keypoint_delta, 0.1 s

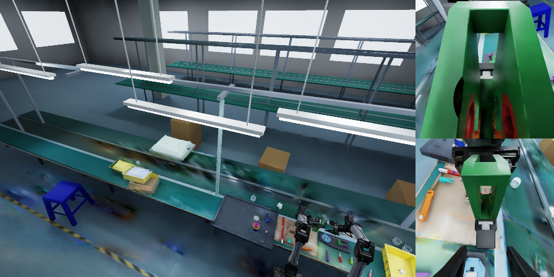R 1037 1571 1011, -69 57 45, 33 -31 89, 52. L 970 1589 1040, 90 40 -19, -33 30 -89, 27. Camera 1754, 0 54 84, 100 0 0

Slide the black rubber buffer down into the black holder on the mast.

R509488489498502493502504502 L500500500509492524491508476
